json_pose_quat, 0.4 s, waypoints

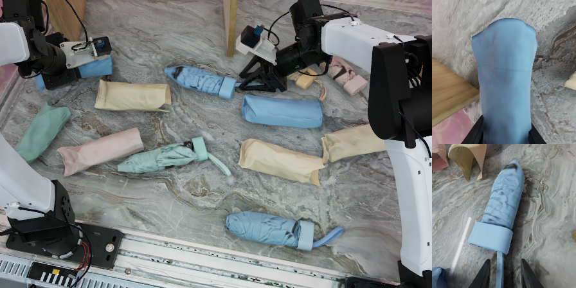R 418 37 21, -17 79 -59, 98 12 -12, 32. L 353 414 52, 52 4 -86, -75 -46 -48, 37. Camera -120 4 706, 47 9 -88, 19 -98 1
{"right": {"position": [0.418, 0.037, 0.021], "rotation": [0.371, -0.611, -0.651, -0.254], "gripper": 0.032}, "left": {"position": [0.353, 0.414, 0.052], "rotation": [0.158, -0.827, 0.494, -0.218], "gripper": 0.037}}

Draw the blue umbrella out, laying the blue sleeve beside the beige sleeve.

{"right": {"position": [0.422, 0.037, 0.098], "rotation": [0.363, -0.608, -0.654, -0.266]}, "left": {"position": [0.349, 0.411, 0.033], "rotation": [0.146, -0.831, 0.488, -0.225], "gripper": 0.000}}
